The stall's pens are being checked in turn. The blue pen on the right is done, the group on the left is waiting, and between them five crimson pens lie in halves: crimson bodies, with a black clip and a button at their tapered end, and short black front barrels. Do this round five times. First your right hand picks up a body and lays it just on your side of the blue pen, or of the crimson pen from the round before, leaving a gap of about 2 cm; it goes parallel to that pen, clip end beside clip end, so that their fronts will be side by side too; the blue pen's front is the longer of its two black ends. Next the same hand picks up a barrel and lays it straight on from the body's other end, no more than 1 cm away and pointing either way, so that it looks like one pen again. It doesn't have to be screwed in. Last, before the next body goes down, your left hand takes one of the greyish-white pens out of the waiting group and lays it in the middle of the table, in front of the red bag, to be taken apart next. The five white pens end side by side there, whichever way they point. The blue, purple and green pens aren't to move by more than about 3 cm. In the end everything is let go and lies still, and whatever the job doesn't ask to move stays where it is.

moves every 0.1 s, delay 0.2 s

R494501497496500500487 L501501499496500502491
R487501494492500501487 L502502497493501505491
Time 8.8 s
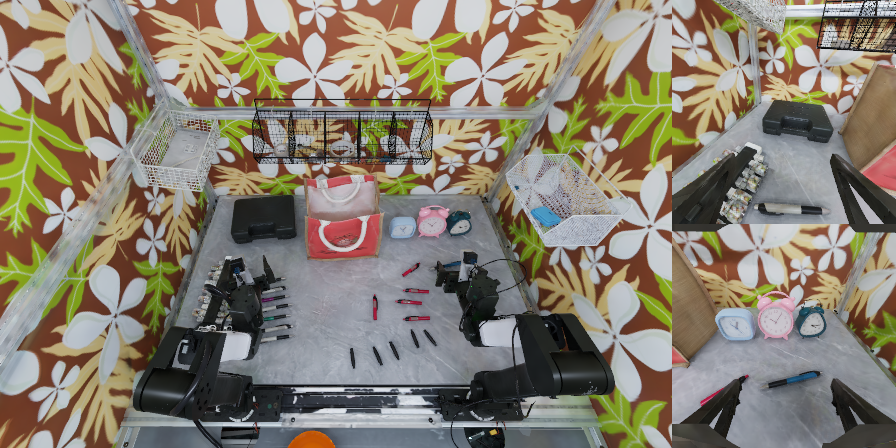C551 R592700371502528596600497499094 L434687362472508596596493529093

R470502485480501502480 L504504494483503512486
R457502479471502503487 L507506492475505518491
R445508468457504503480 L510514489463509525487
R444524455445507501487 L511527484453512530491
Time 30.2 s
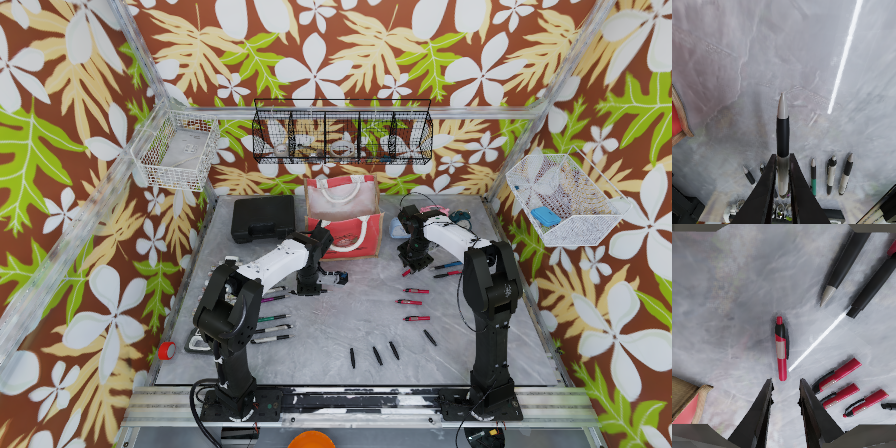C551 R561719374500600498559498419029 L488711351501600503503502400009

R497502500 L541514499496499503491
R497501499 L526518496496498503491
R497501499 L510519493497498503491
R497501499 L502519493497498502491
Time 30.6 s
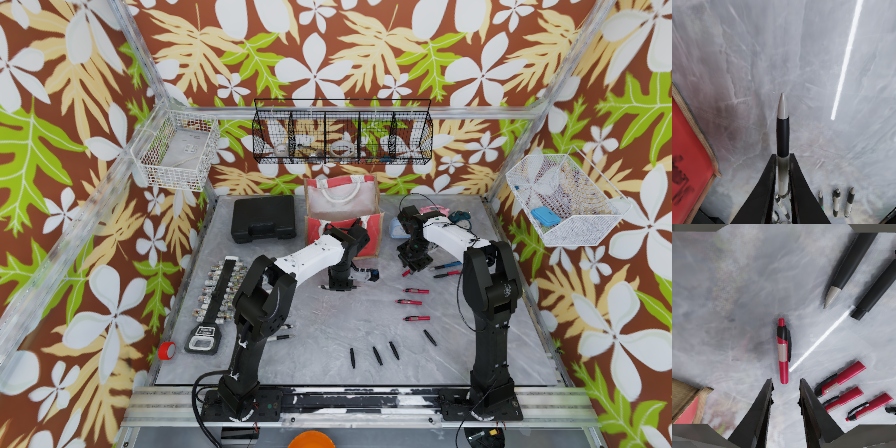C551 R561719375500600498559499419029 L506714355501600502500502400009

R498501499 L501515495
L500515494
L500514494
L500512493
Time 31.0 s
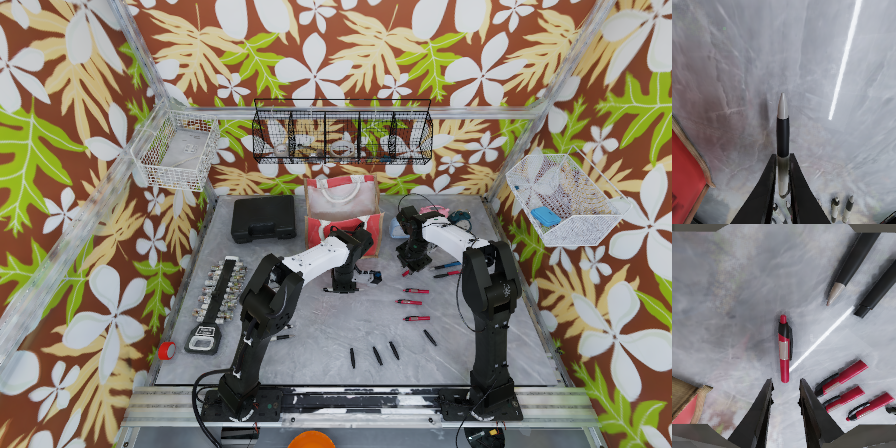C551 R560719374500600498560499420029 L506717355500600501501501400009

L500510493
L499509493
L499509492
L499509492
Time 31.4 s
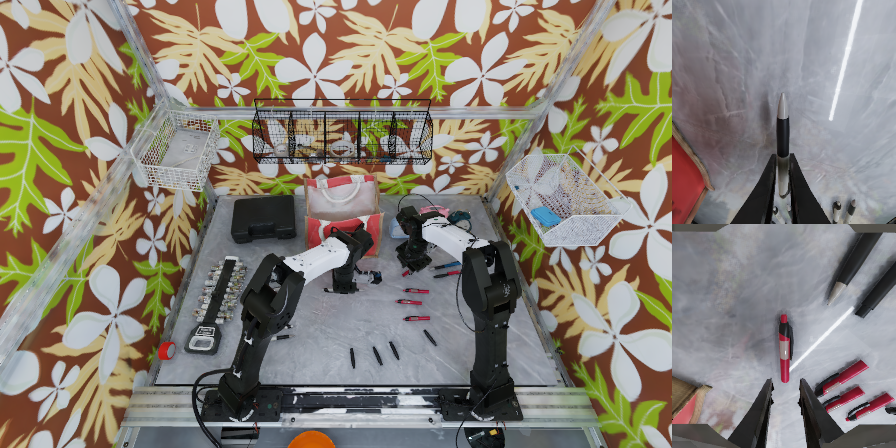C551 R560720374500600498560499420029 L507718355500600501501501400009

L499508493
L501505495
L501502497
hold
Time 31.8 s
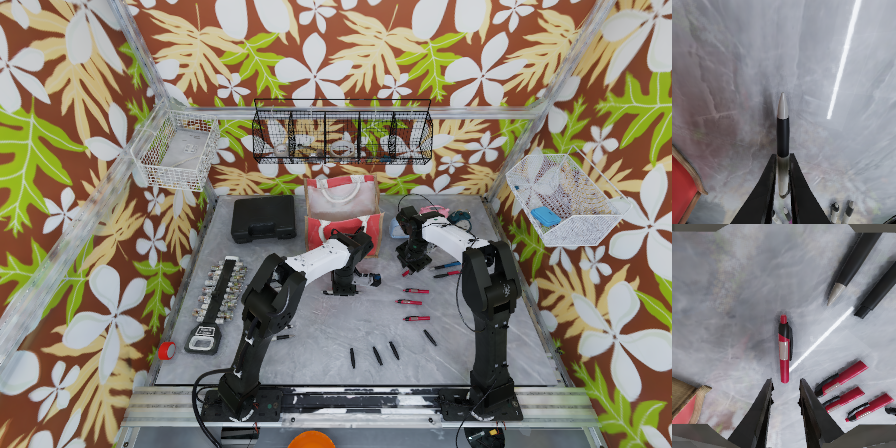C551 R560720374500600498560498420029 L506720353499600499502499400009

hold
hold
hold
hold
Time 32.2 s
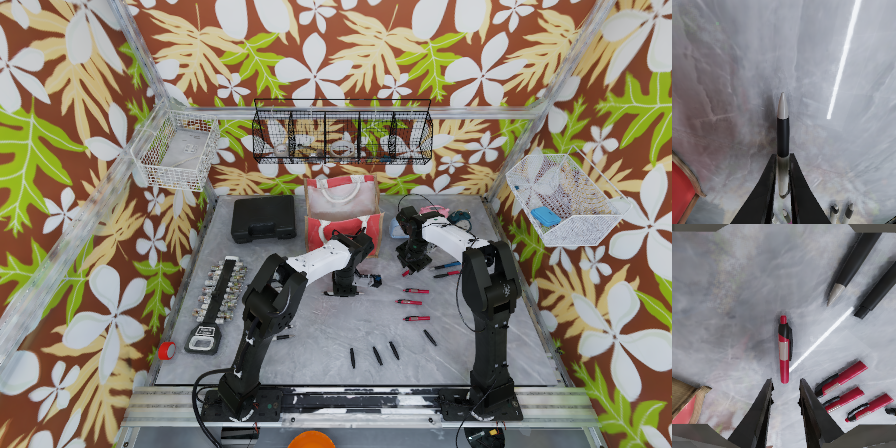C551 R560720374500600498560498420029 L507720353499600499502499400009

R499506501 L501505501
R497512503500499500500 L503510502
R498515502 L502514502
R498514501 L501516501
R499509501 L500513499
R498505502 L500509499
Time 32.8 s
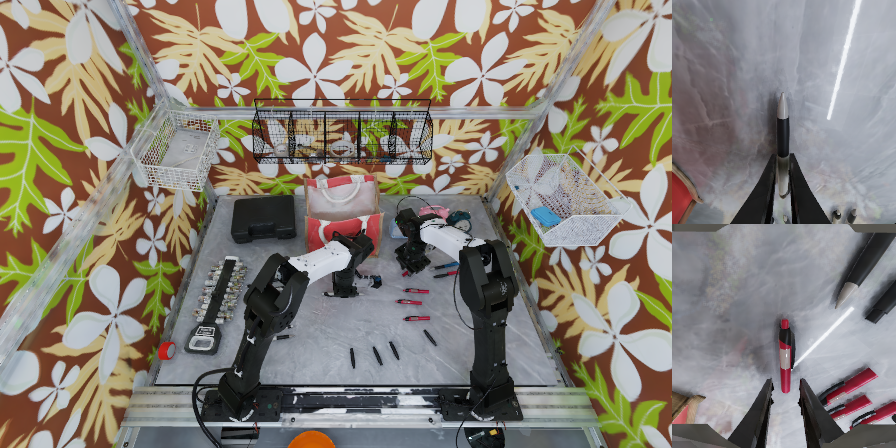C551 R560724374501600497561497420029 L507723353499600499502499400009

R498505502 L501505501501500499514
R499505502 L499505499500500500514
R499508501 L499499499500500500512
R499509500 L499492503
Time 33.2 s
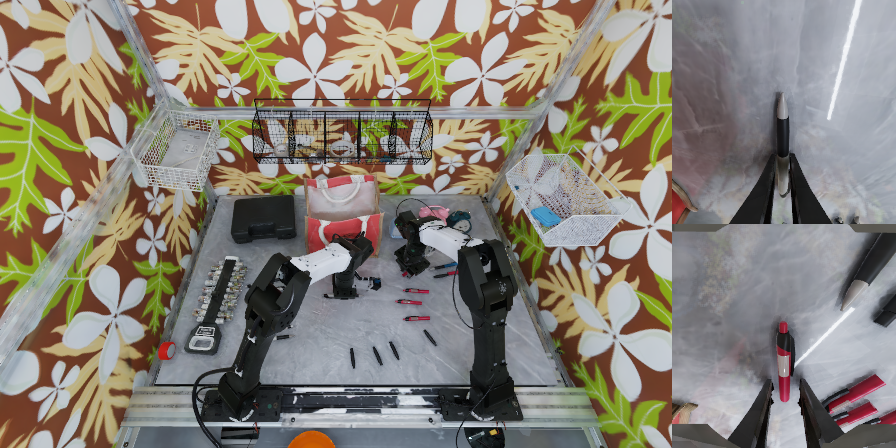C551 R560725374501600497561497421029 L507724352499600498501498400021

R499511500 L498477503
R499513499 L498463504
R499514499500499501477 L487457504502498500500
R499514499500499500477 L476456503503497499500
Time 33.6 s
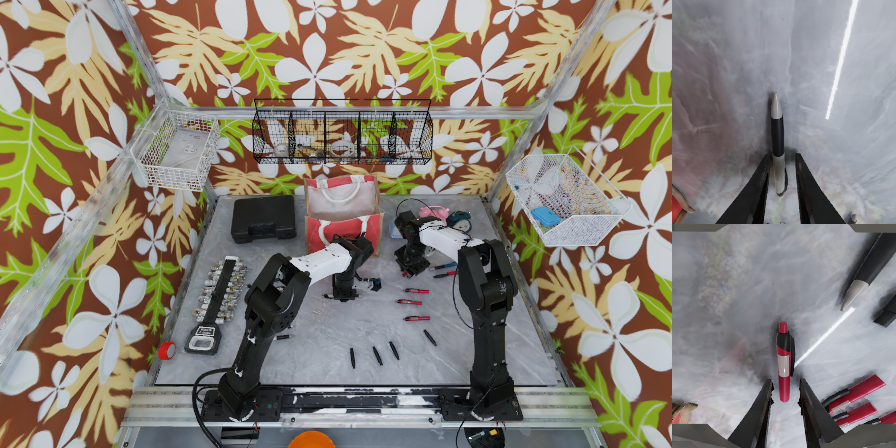C551 R560725374501600498561498421029 L507723352498600497501497400022

R501504497498500500489 L453465500502495500500
R501495497 L434476501502493500500
R502478496 L422486504501492501500
R503460497 L422490509502492500500
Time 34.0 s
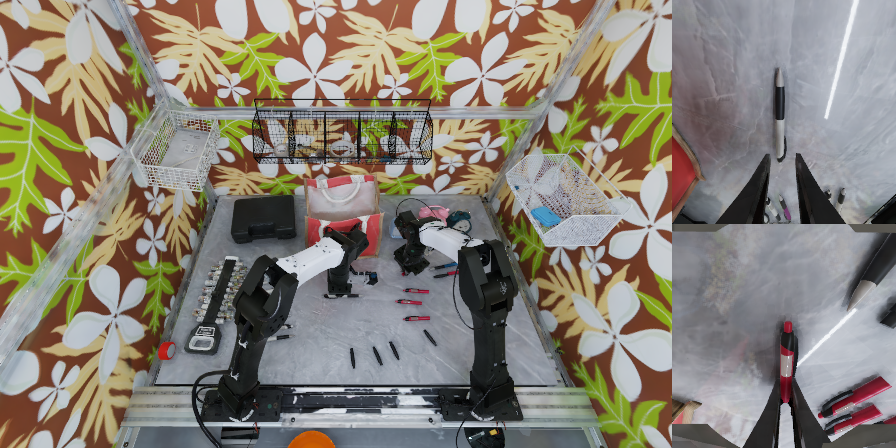C551 R560725375500600499561499421010 L497714351499600498507498400022

R513453497499504500490 L427490516504494499500
R524453495501508501490 L428490520505495499500
R545463488501516501491 L428489524505496499505
R562471486501522501491 L428490526505497499505
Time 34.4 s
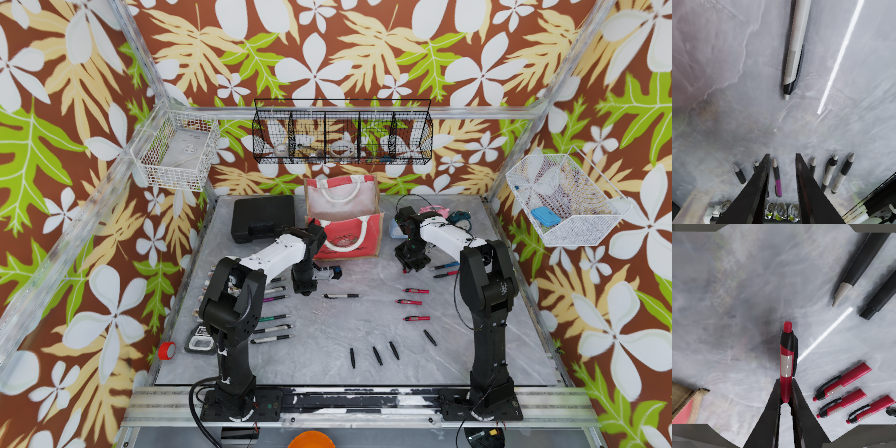C551 R561718374501600496560497420010 L471714353499600495521496402022

R572481483501526501491 L434493527504499500500
R573486483501527501491 L441496527504501500500
R565490486502523501491 L459502525504503500500
R558491492504519501491 L471510520502504501500
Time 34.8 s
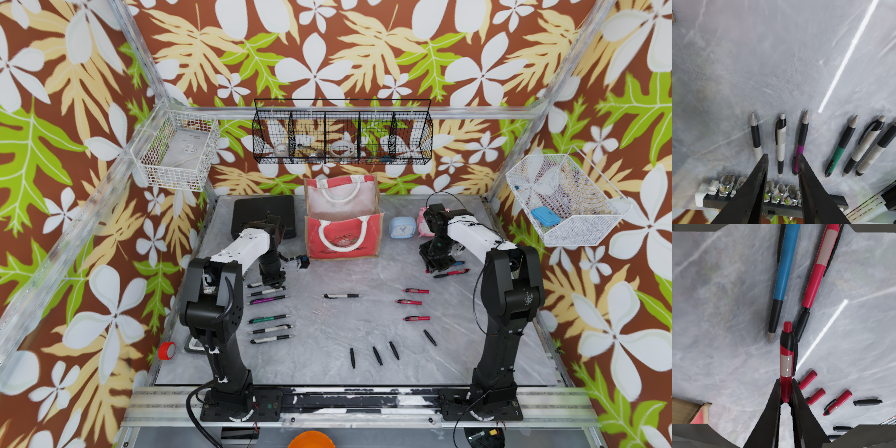C551 R583715369501600494540494408010 L449713360500600498530497404026

R541497497506512501491 L484514512502505501500
R528501499506507501491 L491513509502504501500
R513503503506503501491 L494508508503503501500
R505503507506500501491 L494508504
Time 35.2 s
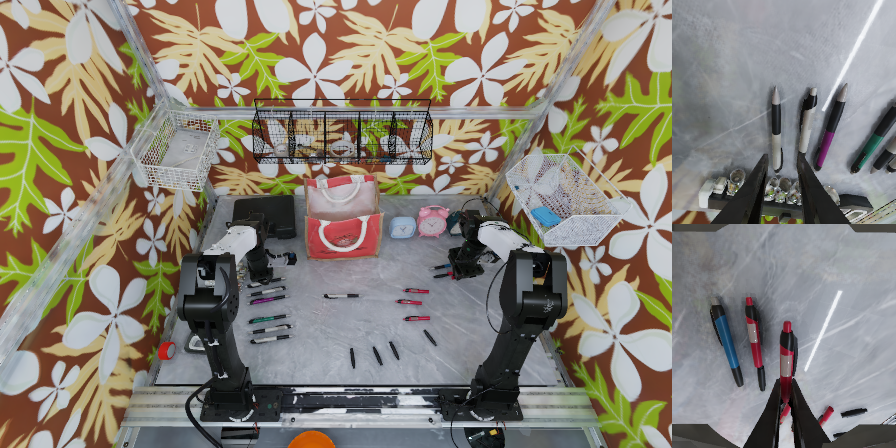C551 R600717365500600492522493403010 L443718363501600498528498404026

R502500508506500501491 L494506502
R501500506505500501491 L494503501
R500498505504500501491 L494501501
R500496505503500501491 L494501501
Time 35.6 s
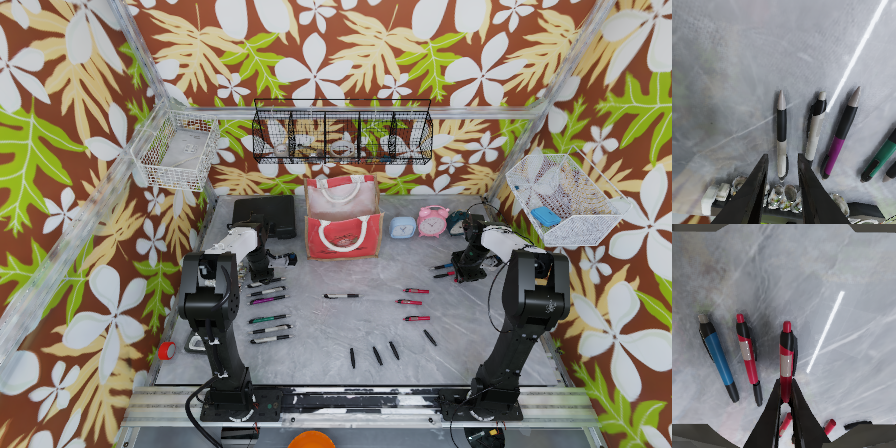C551 R601720366500600495523495403010 L443719364501600500527499404026

R500494504503501501491 L494501500
R500494503503501501491 L494501500
R501494503 L495501500
R501494503 L496501500
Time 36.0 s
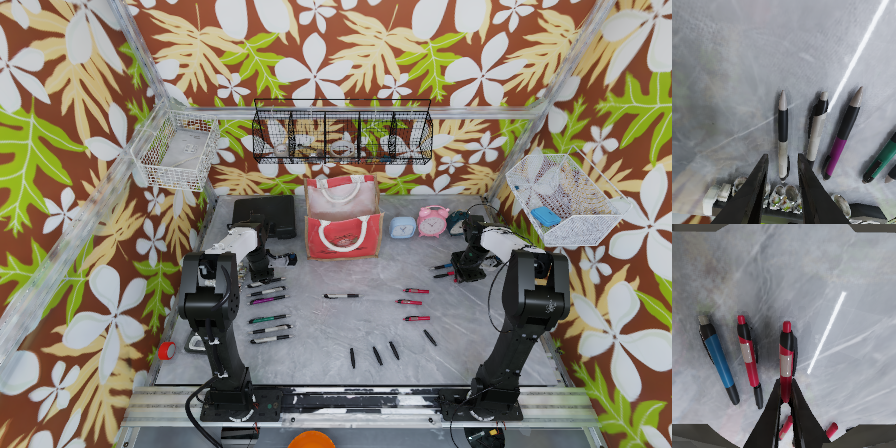C551 R601721366500600496523496403010 L442719364501600500527500404026

R500494503 L498500500
R499494502
R499494502
R500494502
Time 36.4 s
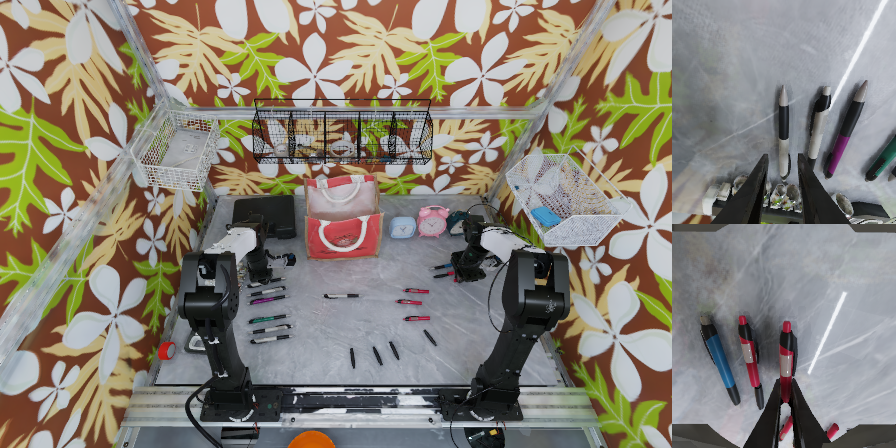C551 R601721366500600496523496403010 L441720364500600500526500403026

R500495501
R500498501
hold
hold
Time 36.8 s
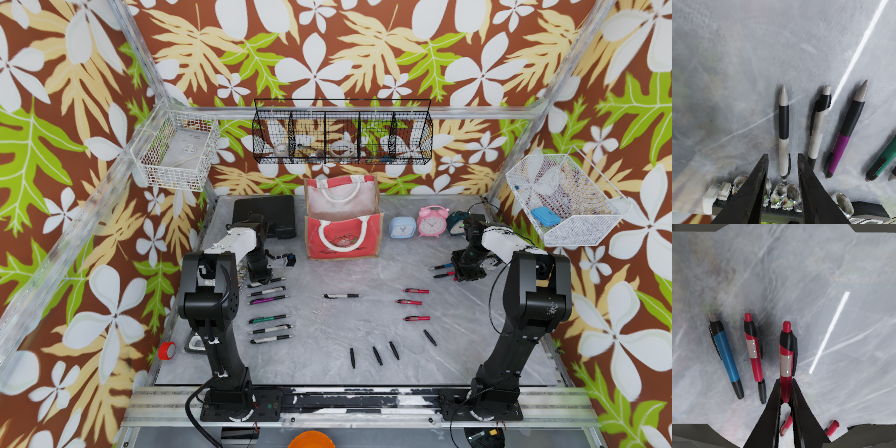C551 R601719367500600498523498403010 L441720364500600500526500403026

hold
R501506502
R500512504499499500491
R500516504
R500519501
R500521499
R499521497
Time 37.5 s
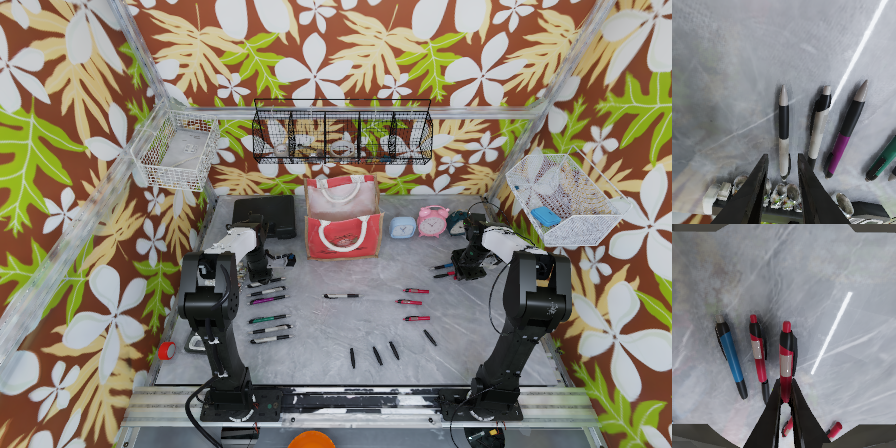C551 R601720368500600500523500403010 L441720364500600500526500403026

R499520496
R499519496
R499517496497499500515
R499515497497499500515
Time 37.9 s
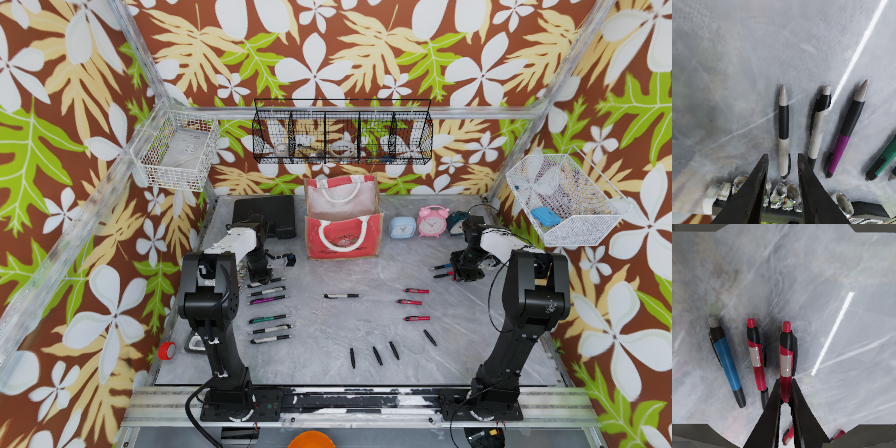C551 R601722368500600500523500403010 L441720364500600499526500403026

R499506497497499500512
R499498496497499500500
R498482495497499500500
R497466495497498500500
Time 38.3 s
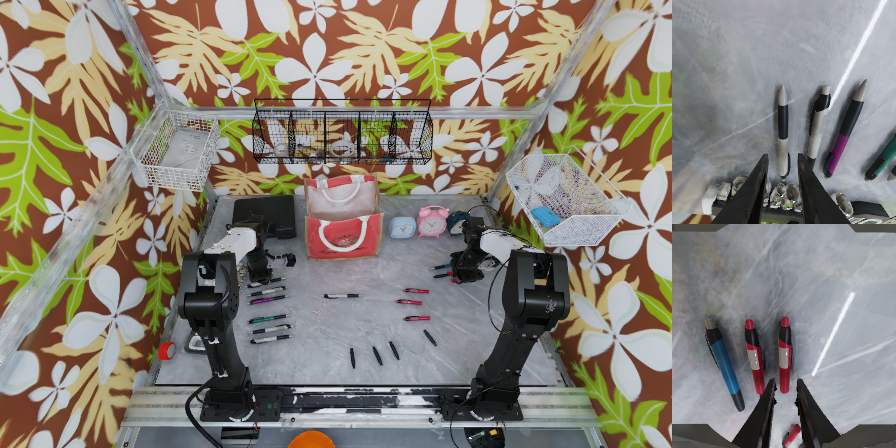C551 R601723368500600501523501403023 L441720364500600499526499403026

R488460488498489500500
R478461479499480500500
R460477458497463500500
R445493444495450499500
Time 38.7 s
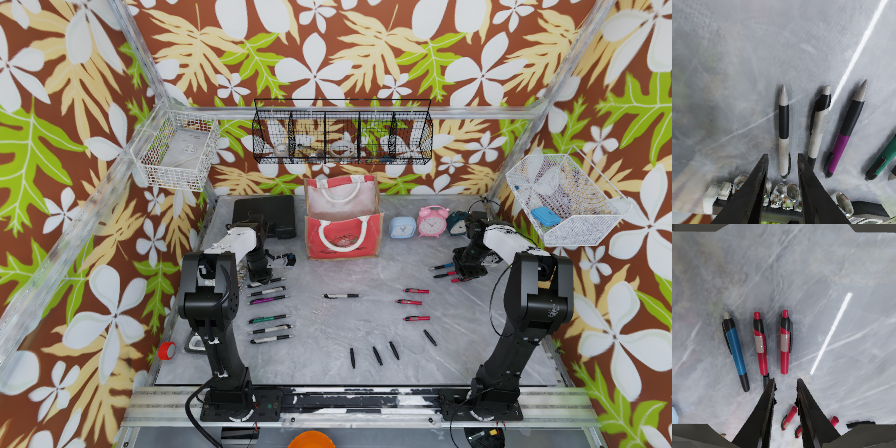C551 R600713367500600502528502404023 L441720364500600499526500403026

R435503433494440499500
R434503434496435499500
R435501437499433499505
R436500439500433499505
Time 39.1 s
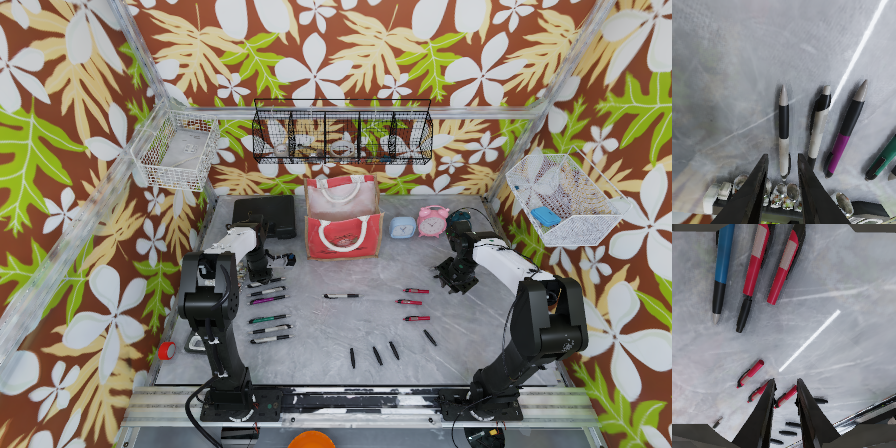C551 R580710347500600498574499432023 L441720364500600499526500403026

R437501440500434499505
R438502440500437498500
R445506444499447498500
R451509449500457497500
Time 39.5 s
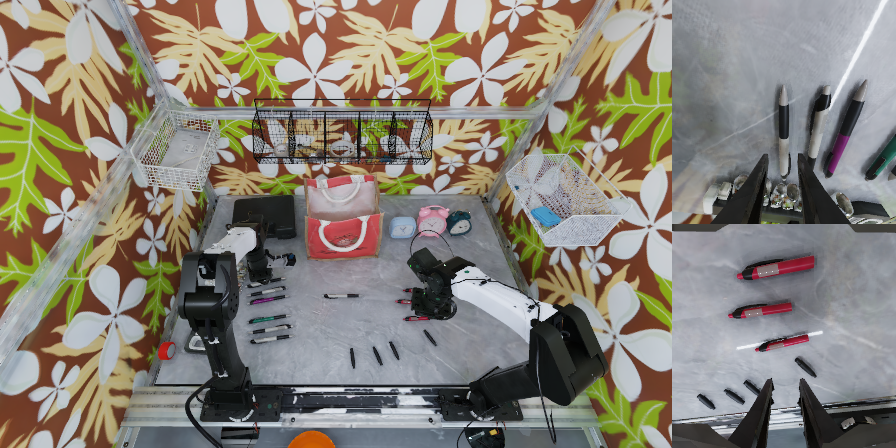C551 R558710325499600499600501497029 L441720364500600499526500403026

R467514464500474498500
R477519477501486498500
R490523490500495497500
R496524498500499497500
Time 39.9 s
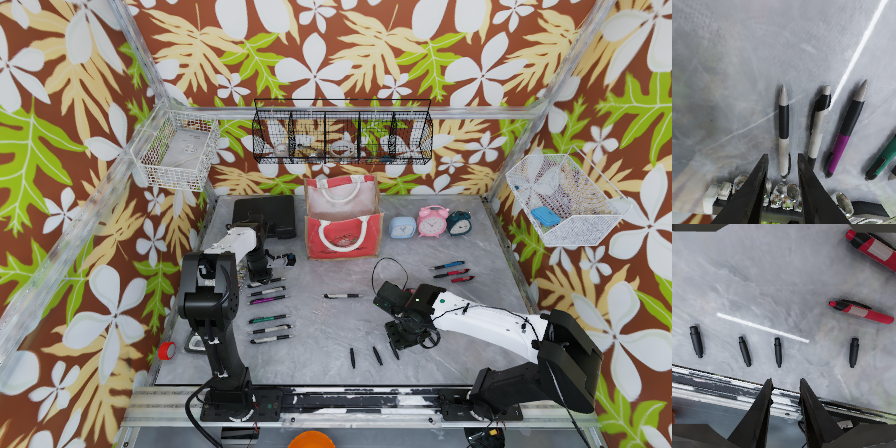C551 R545711310499600499593501535029 L441720364500600499526500403026

R497519501
R498515501
R498510501
R499508500
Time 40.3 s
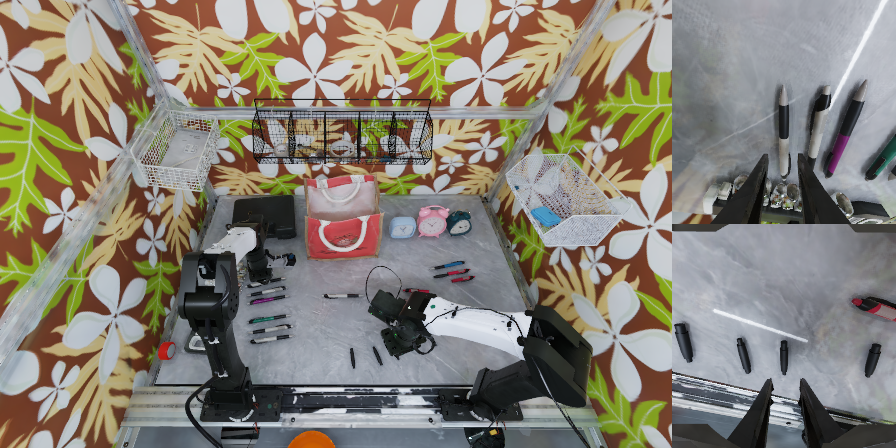C551 R544716310500600498593501536029 L441720364500600499526500403026

R500507500
R501507499
R502507499500499497500
R502506499
